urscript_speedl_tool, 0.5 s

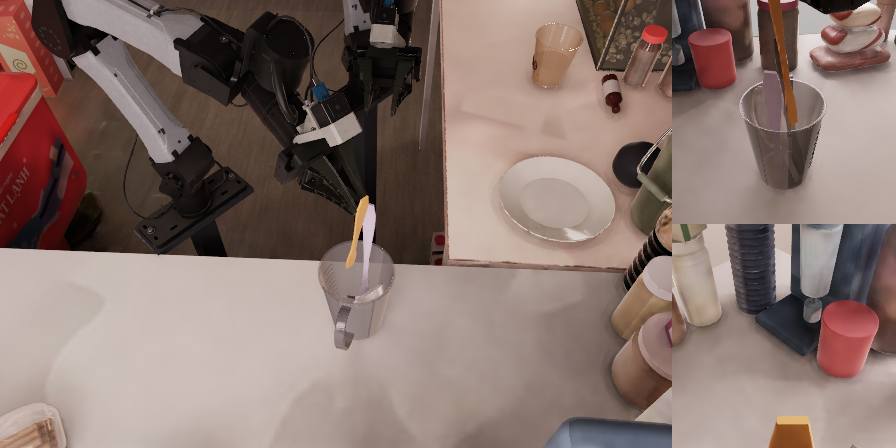R 0 504 427, 59 36 -72, -77 0 -63, 16. L 39 546 641, -19 25 -95, -98 0 19, 35. Camera 777, -4 79 62, 100 4 0

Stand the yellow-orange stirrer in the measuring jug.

speedl(in_tool([-0.080, 0.001, 0.033, 0.00, -0.01, 0.00]), a=5) # right
rq_move(255) # right
speedl(in_tool([0.000, 0.000, 0.000, 0.00, 0.00, 0.00]), a=5) # left
rq_move(154) # left
